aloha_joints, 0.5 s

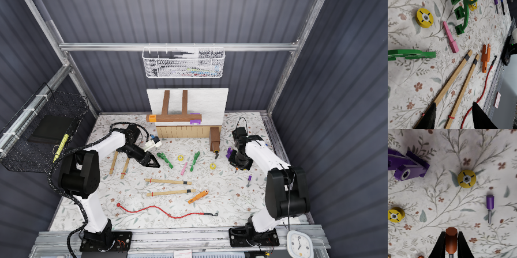R joints 7 90 62 -56 4 38, 291 -280 86, 12 -5 -99, -52 -86 -1, 13. L joints -11 109 77 -61 46 32, 305 122 99, -18 -69 -70, -60 -49 63, 40. Camera -131 -53 891, 64 -2 -77, -2 -100 0
[-0.194, 1.906, 1.343, -1.065, 0.795, 0.553, 0.44, 0.124, 1.569, 1.077, -0.969, 0.069, 0.668, 0.14]

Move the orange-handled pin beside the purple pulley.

[-0.194, 1.906, 1.343, -1.065, 0.795, 0.553, 0.45, 0.148, 1.654, 1.203, -1.055, 0.099, 1.058, 0.00]
